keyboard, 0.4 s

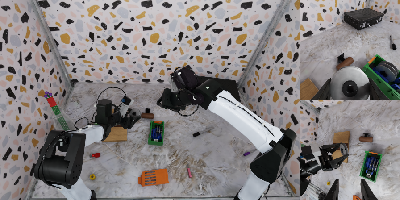R 70 566 488, -49 75 44, 87 48 13, 34. L -57 717 538, 70 37 61, 67 -8 -73, 59. Camera 848, 2 75 66, 100 -3 0

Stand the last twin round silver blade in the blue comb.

R> f1 L> d40 r55 s21 i8 e19 l7 x40
